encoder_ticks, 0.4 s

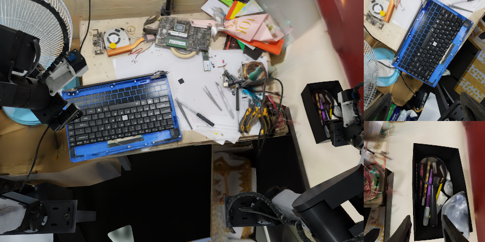R joints -56 79 47 -33 -26 -60, 233 -520 109, 58 -7 -81, 13 -98 17, 42. L joints -19 75 79 -74 11 28, 247 189 241, 26 -30 -92, -76 -65 0, 92. Camera -5 -8 875, 30 -9 -95, -3 -100 9
1414,2947,2587,1668,1749,1361,42,1831,2899,2951,1204,2179,2369,92

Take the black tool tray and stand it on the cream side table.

1397,2887,2719,1403,1721,1338,88,1831,2899,2951,1204,2179,2369,93
